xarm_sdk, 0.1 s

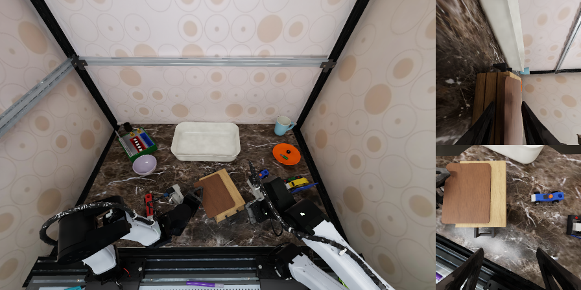R 186 -205 152, 46 22 -86, 43 -90 0, 83. L 266 16 86, 88 -39 -28, 16 -32 93, 41. Camera -58 -53 795, 64 -2 -77, -1 -100 1
right.set_servo_cartesian([186.4, -205.0, 152.3, 179.9, -30.8, 25.8])
right.set_gripper_position(764)
left.set_servo_cartesian([266.3, 15.7, 85.8, 106.7, -12.6, 62.4])
left.set_gripper_position(382)

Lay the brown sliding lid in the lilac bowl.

right.set_servo_cartesian([186.5, -204.9, 152.3, 179.9, -30.8, 25.8])
right.set_gripper_position(774)
left.set_servo_cartesian([270.9, 9.9, 88.9, 106.3, -12.8, 61.4])
left.set_gripper_position(388)
